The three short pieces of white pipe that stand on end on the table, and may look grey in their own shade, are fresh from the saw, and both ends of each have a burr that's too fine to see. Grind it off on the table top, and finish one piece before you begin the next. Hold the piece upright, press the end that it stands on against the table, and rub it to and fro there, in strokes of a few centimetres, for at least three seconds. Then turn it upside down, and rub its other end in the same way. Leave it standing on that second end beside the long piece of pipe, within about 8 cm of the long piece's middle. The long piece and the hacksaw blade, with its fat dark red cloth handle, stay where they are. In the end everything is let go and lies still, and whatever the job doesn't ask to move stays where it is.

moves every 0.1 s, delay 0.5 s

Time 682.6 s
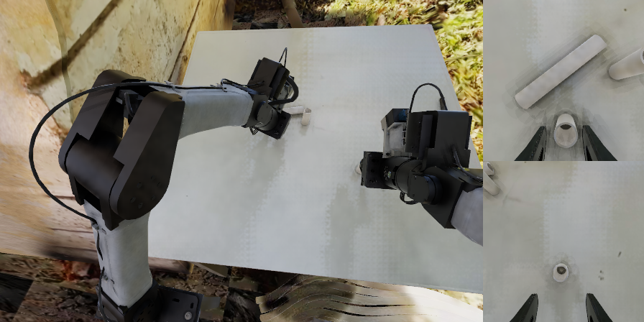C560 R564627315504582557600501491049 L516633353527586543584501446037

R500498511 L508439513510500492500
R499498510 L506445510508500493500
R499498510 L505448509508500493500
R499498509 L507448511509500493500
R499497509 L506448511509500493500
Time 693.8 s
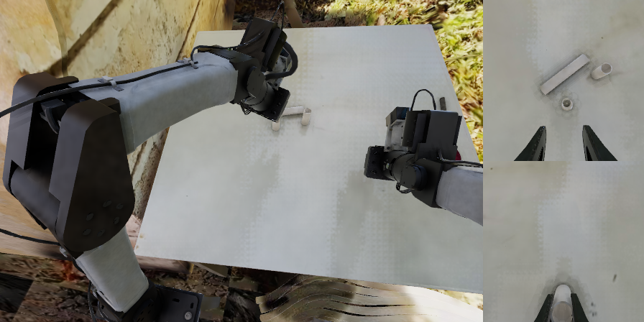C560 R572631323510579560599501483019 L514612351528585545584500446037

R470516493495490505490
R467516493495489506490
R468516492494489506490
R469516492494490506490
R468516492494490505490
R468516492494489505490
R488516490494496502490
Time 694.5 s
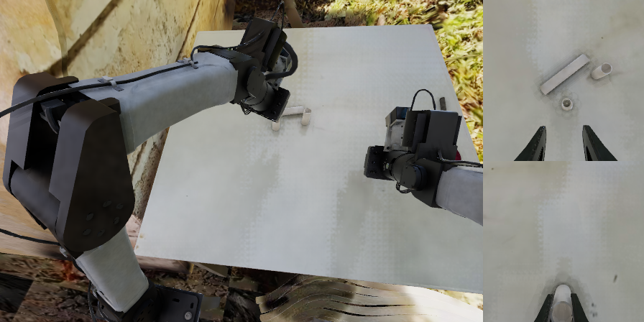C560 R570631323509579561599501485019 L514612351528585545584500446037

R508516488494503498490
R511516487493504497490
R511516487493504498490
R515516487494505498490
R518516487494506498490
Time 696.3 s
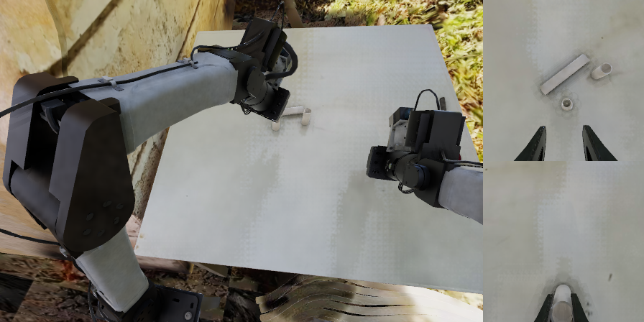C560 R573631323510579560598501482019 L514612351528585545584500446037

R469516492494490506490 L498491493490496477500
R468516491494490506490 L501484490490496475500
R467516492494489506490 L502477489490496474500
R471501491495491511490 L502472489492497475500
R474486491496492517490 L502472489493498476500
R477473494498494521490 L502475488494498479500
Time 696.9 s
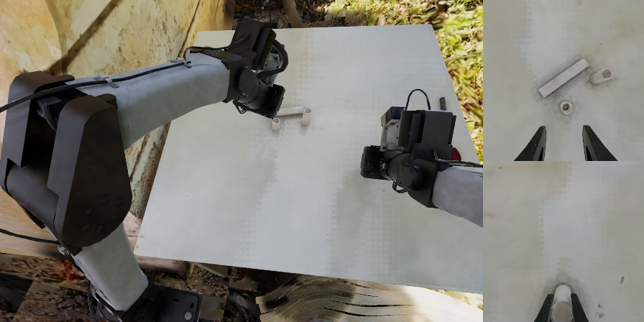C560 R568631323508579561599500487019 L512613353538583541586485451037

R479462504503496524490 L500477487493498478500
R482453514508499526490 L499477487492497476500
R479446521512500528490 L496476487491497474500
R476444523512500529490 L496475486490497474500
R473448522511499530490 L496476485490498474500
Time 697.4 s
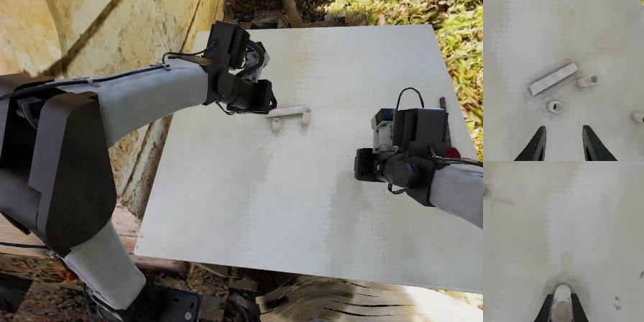C560 R562631318496584553599509493019 L511610352556574536581458460037

R471450522510500530490 L497476484490498473500
R469453522509500530490 L496478483489498473505
R468455523509500530490 L495480482488498474505
R466459523508500530490 L496481480487498474500
R463465522506499531490 L497481479487498474500
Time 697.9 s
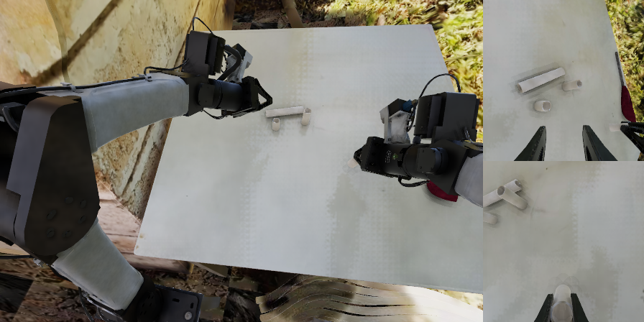C560 R556620322472578557591540490019 L508606352573559536568433471037

R462470520504499531490 L502483479486499474500
R459474517503498531490 L506485481486499475500
R458480513501498531490 L508489483484499475500
R458489508497497532490 L509498485481499476500
R459496505495497531490 L508508488478499477500
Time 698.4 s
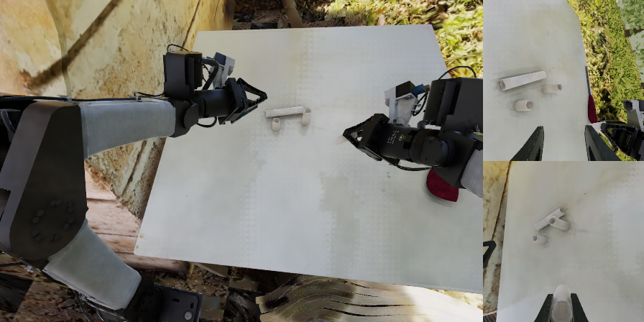C560 R547608330453558566573568492019 L506602350586535537544412481042

R463497504494497528490 L507514490477499480500
R470499501493497523490 L508513490480500485500
R475499501494497520490 L507509492485501491500
R478498501496497518490 L505507494490501495500
R479499500496497516490 L504505495494500498500
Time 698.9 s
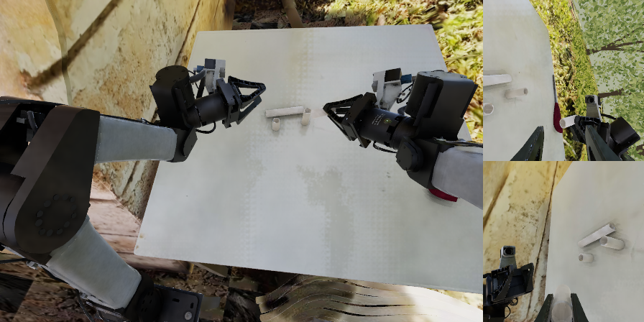C560 R535599340438530572545589501019 L506594348591507541513402486042

R480501498496497514490 L504505495496500499500
R484501497497497510490 L504505495497500500500
R486501498497498511490 L504503497
R486499499499498512490 L502502498
R485500499499498513490
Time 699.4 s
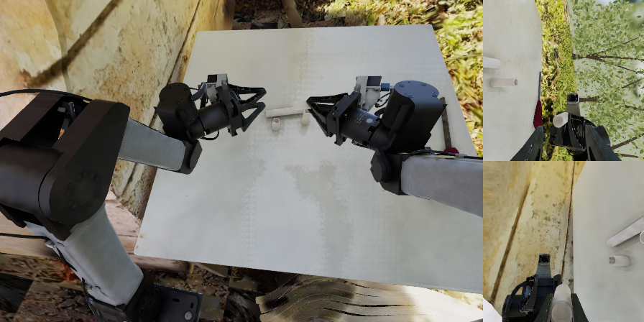C560 R527598343432515572522598500019 L507596347592500540500400500042

R486502499497498513490
R489502499497498509490
R492501499497499505490
R494499498499499503490
R494498498
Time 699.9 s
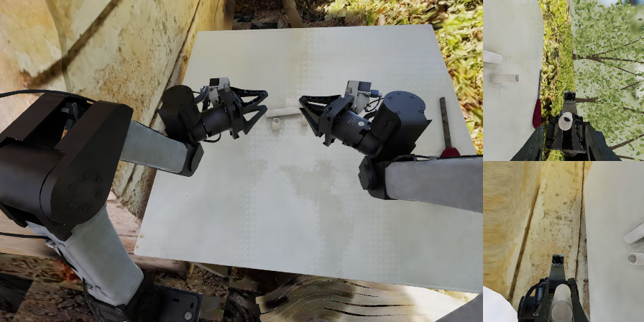C560 R523597343430504572507600502019 L508597346591501540500400503042

R494498498
R494500498
R495499498
R497499499
R498500499
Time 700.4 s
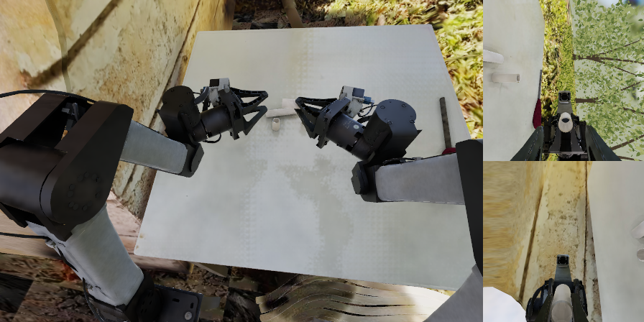C560 R522597343431500572499600499019 L508597346591501540500400503042

hold
hold
hold
hold
hold
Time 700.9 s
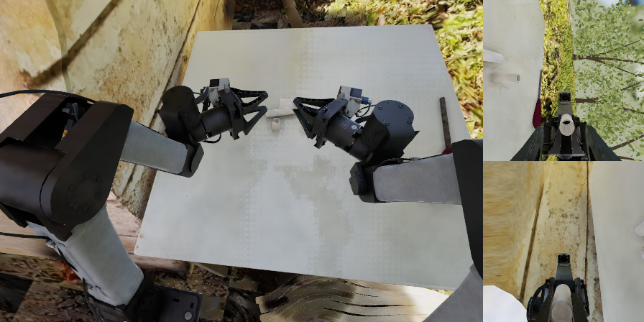C560 R521597343430500571499600499019 L508597346591501540500400503042

L508499498
L515498497
L518498496
L515497499
L507497503
L506496504
L506495504
L508495503
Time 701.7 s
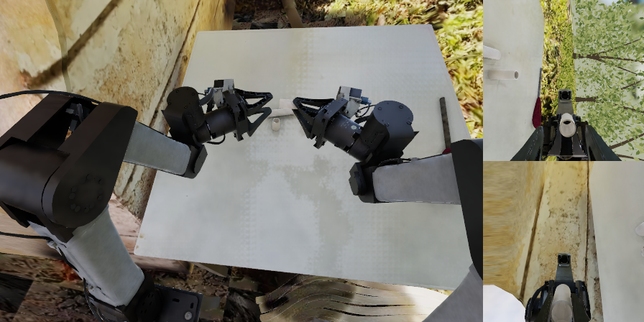C560 R521597343430500571499600499019 L511598344592502539500400503042

L508494503
L507494504
L506493504
L505493505
L504493506
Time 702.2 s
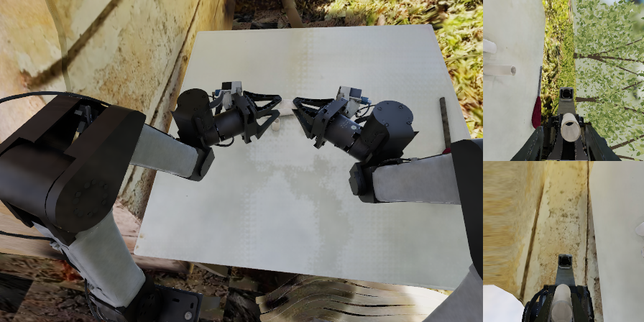C560 R521597343430500571499600499019 L516598343592503539501400504042

L502493506
L502492506
L502493506
L502492506
L502492506
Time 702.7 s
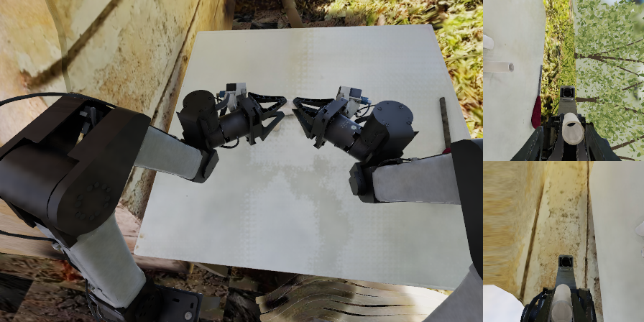C560 R521597343430500571499600499019 L517598342592503539501400505042

L501494504
L501497502
hold
hold
hold
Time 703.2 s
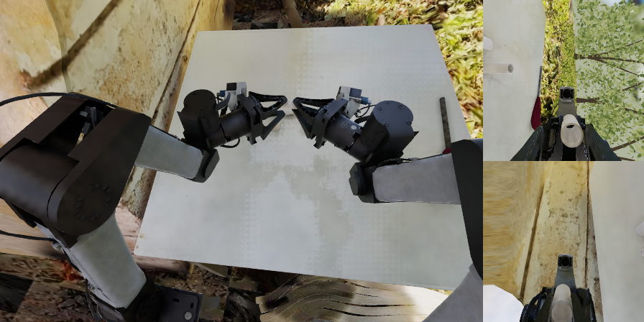C560 R521597343430500571499600499019 L518597343592502540501400504042

hold
hold
L500500500500500500469
L500500500500500500469
L500500500499500500485
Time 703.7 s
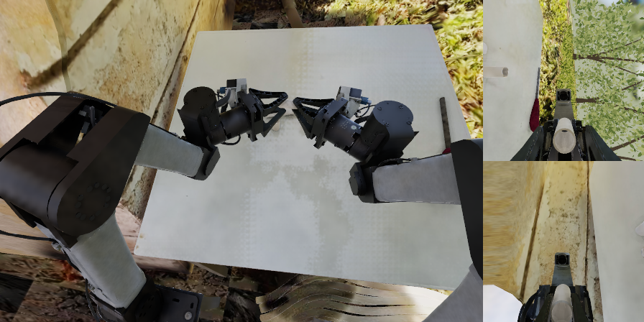C560 R521597343430500571499600499019 L518597343591502540501400503042

L500500500500500500493
L500500500500500500493
L500500500500500500493
hold
hold
hold
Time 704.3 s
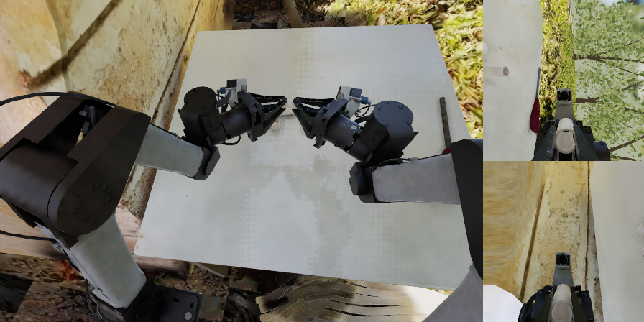C560 R521597343430499571499600500019 L518597343591502540501400503019

hold
R500500500500500499527
R500500500499500499527
R500499501500500500517
R500496500
R500495501
R500497500
R510497499 L497500502503502507490
R520497497 L494501503506505515490
R532497492 L495494505512506517490
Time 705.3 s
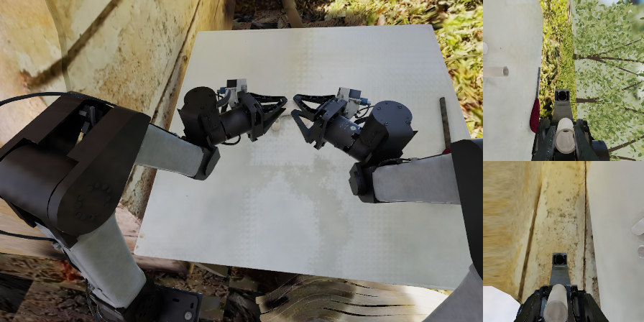C560 R521598343430501571499600499044 L518597343591502540501400503019

R543493491 L497486506518507517490
R542490490 L496488509518505514490
R539486487 L498487509518506514490
R538484484503498500500 L501484509518506514490
R536486485503498500500 L502483508517506513490
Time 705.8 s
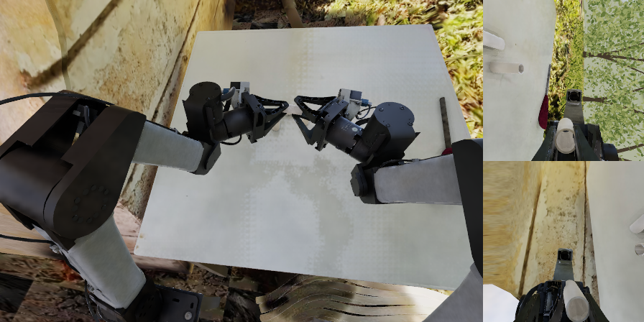C560 R522599342429501570499600498045 L519601344592513536511401507018

R536487484502498500500 L503483508518506513490
R537489483502497500500 L504486509518506514490
R535488483502497500500 L506486508517505513490
R535489483 L509490508517506516490
R535488483501497500500 L510497508516507519490
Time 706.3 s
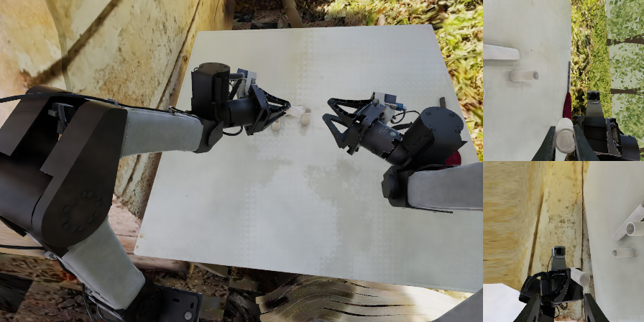C560 R541598338431501572499600498045 L521604347589533531536407495018

R533488485 L511502510517508522490
R528486488503498499500 L511508511518508523490
R516485493504498498500 L509515511517508524490
R509485497504498498500 L507517511516507524490
R506485500504499498500 L505517511516507524490
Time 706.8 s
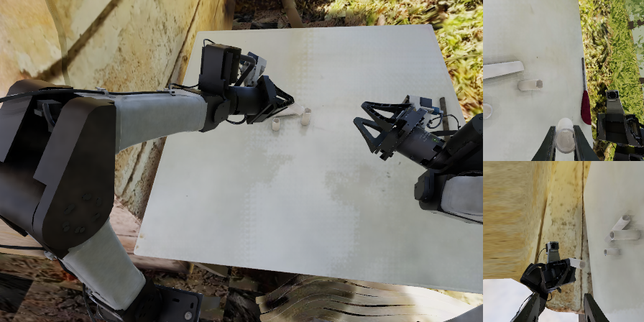C560 R555598334431500572498600497045 L523603349584546529552416482019

R507485501504500498500 L504517510516507525490
R507485502504500498500 L502518509515507525490
R508485502504501498500 L501519509515507525490
R506487502503501498500 L499520509514507525490
R504492501 L498521509514506526490
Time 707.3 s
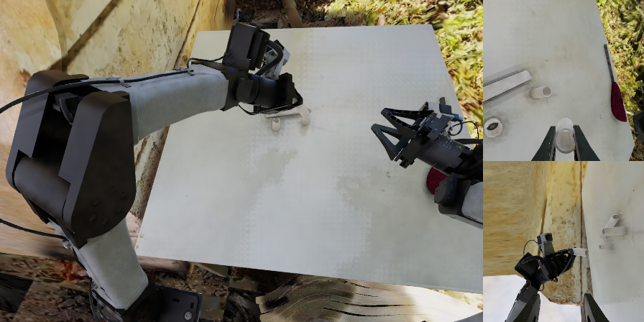C560 R561598330429500570497600496045 L529607350569566529572442461019

R502497501 L497521508514506526490
L495521507513506526490
L494522506509504519490
L493522506506502511490
L494521505503500506490
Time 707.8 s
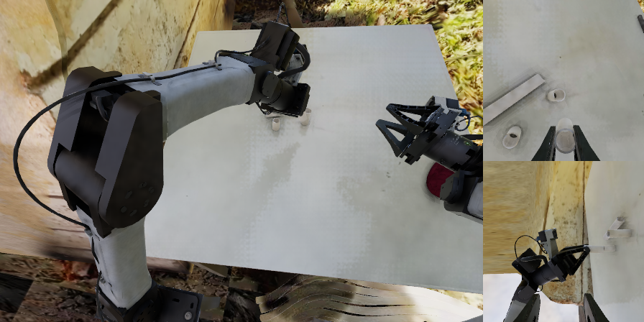C560 R563595330429500571498600499045 L532615351550580534579474445019

L494522502501499503490
L493526498498499503490
L492529494497499504490
L491528493496499504490
L491527493496499503490
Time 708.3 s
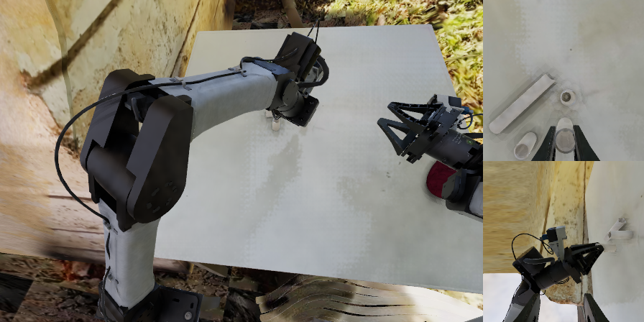C560 R563594330429500571499600499045 L532621353536583542578498438019

L493526493496500503490
L492527493496500503490
L492526493496500503490
L492523492496499503490
L492520493496499503490
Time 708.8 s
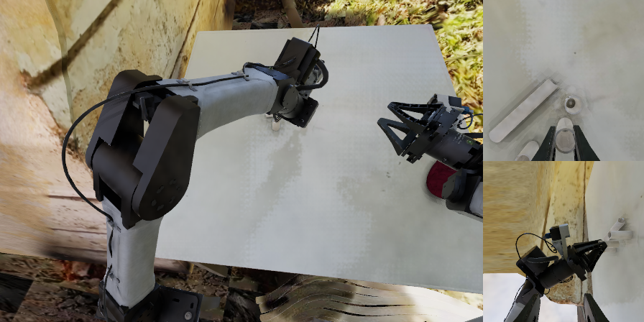C560 R563595330429500571499600499045 L532623354535583544579499438019

L493519493496499503490
L493519493496499502490
L493519493496499502490
L494516494497499502490
L496510497
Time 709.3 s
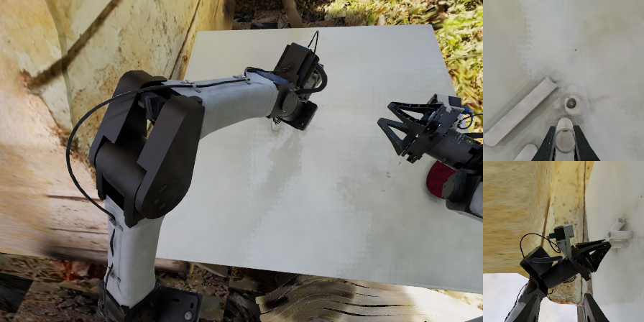C560 R563595330429500571499600499045 L532626354535583544579499438019

L496507498
L496507497
L504509491497502499490
L511511485495505498490
L514511481495506498490
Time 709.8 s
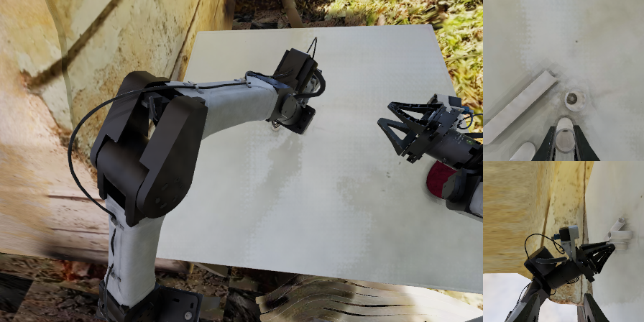C560 R563594330429500571499600499045 L531628353534584542579499438019

L517511479495506499490
L519511476495507499490
L520511475494508499490
L519511475494507499490
L518511475494507499490
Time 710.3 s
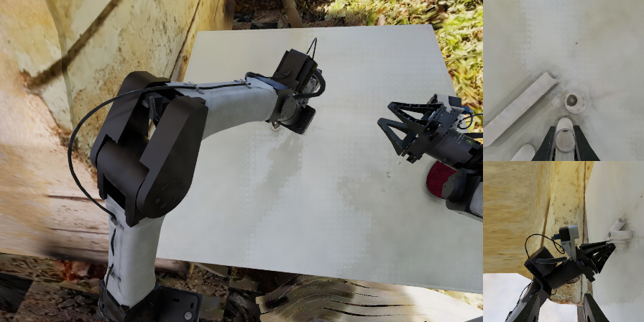C560 R563594330429500571499600499045 L532628354535583543578499438019

L504511488497502502490
L488511501500497506490
L484511505500495506490
L483511506499495506490
L480511508499494505490
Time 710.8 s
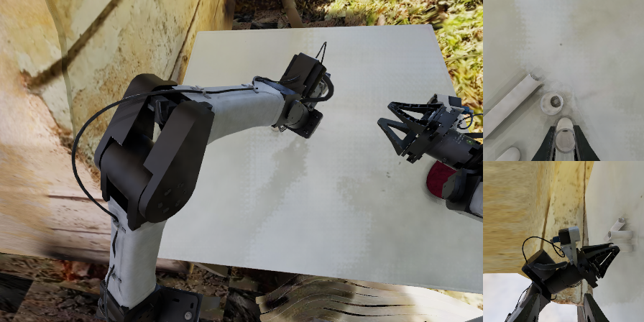C560 R563594330429500571499600499045 L536628350537583542576500435019

L479510509499494505490
L477511511499494505490
L474511513499493505490
L471511515499492505490
L470511516499492505490
L471511514499492505490
L487511502496498502490
L502511489493503499490
L506511487493504498490
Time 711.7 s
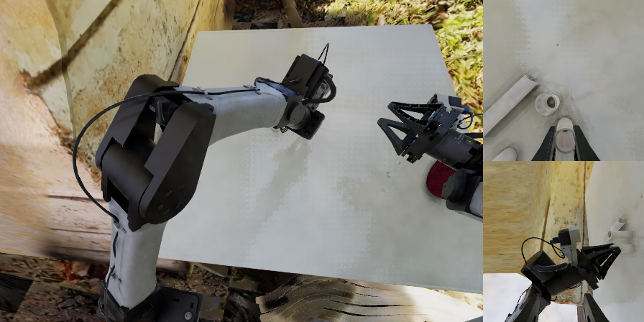C560 R563594330429500571499600499045 L536628350536583543576500435019

L507510486493505499490
L507511485494505499490
L510510483494506499490
L513511480493506499490
L515511478493507499490
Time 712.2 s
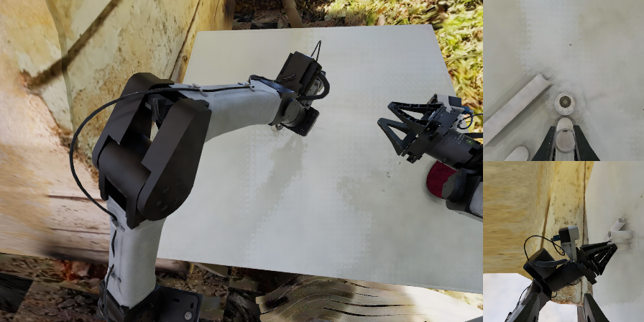C560 R563594330429500571499600499045 L533628352535583544578500437019

L518510476494508499490
L520511473494508499490
L521511472493509499490
L504511487496503502490
L487510503499497506490
L485511505500496506490
L483511506499495506490
L481511508499495506490
L480511509499494505490
L477510511499494505490
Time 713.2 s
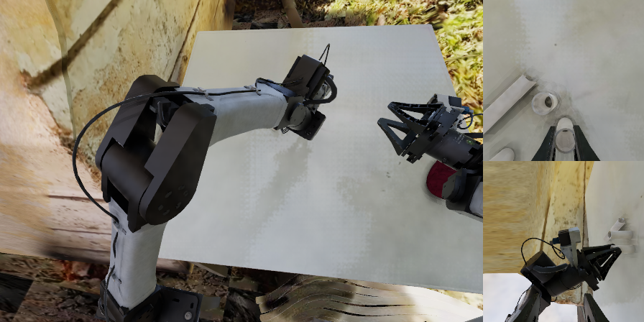C560 R563594330429500571499600499045 L537628349537583543576500435019

L474511513499493506490
L471511515499492506490
L469510517499492505490
L469510517499492505490
L485511504496497502490
L503511490494503499490
L507511487493505498490
L507511486494505499490
L508511485494505499490
L511511483494506499490
L514511481494506499490
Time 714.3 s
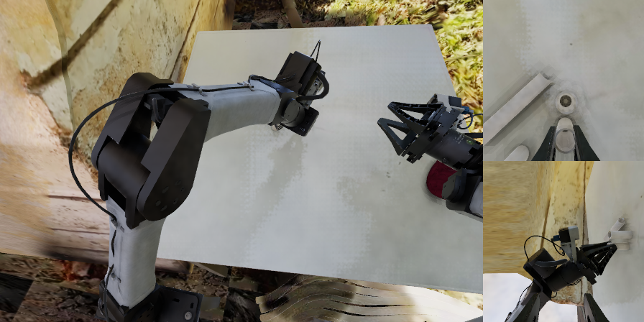C560 R563594330429500571499600499045 L533628352535583544578500438019

L516511478494507499490
L519511476494508499490
L519511475494508499490
L518511476494508499490
L503511489496502502490
L488511502499497506490
L485510505500496506490
L483511506499495506490
L481511508499495506490
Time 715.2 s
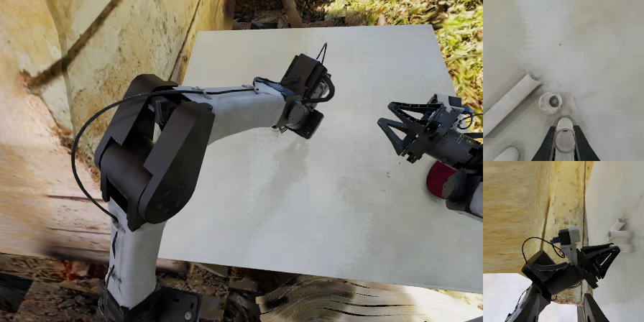C560 R563594330429500571499600499045 L536628350537583543576500435019

L480511509499495506490
L477510511499494505490
L475510513499493505490
L472511515499492506490
L469511517499492506490
L469511517499492505490
L479504509498495504490
L490496501496499502490
L493496500497499502490
L494496502
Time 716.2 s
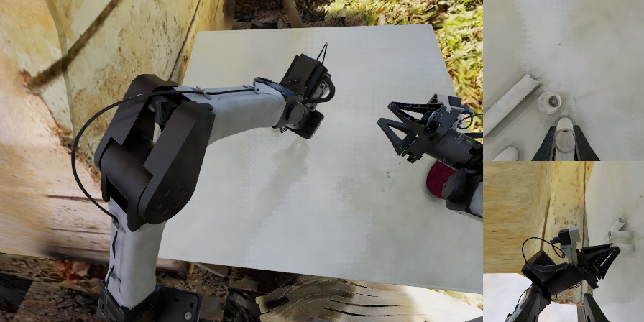C560 R563594330429500571499600499045 L535628351536583543577500436019

L495496503499499500520
L495496503499499500520
L496494504499499499513
L497492506
L499491506
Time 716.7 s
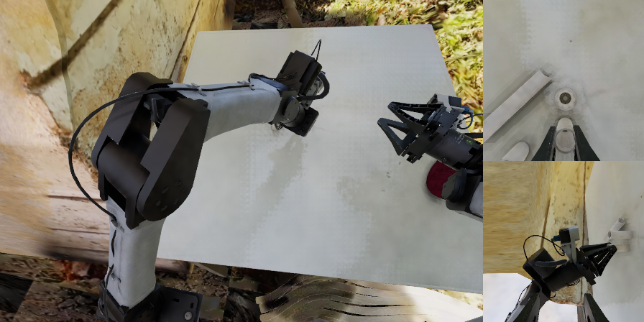C560 R563594330429500571499600499045 L533628352534584543578500438019

L501490505
L502482502
L501473500
L501457499503501497500
L501440499505501496500
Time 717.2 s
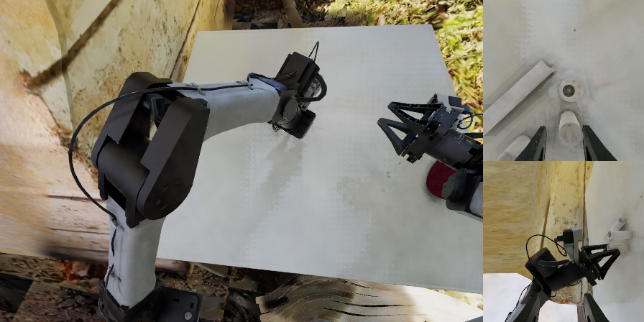C560 R563595330429500571499600499045 L530630351531586540579500438037

L501426499506501494500
L502418500508501493500
L504434503508501493500
L504455503507501494500
L503473502505501496500
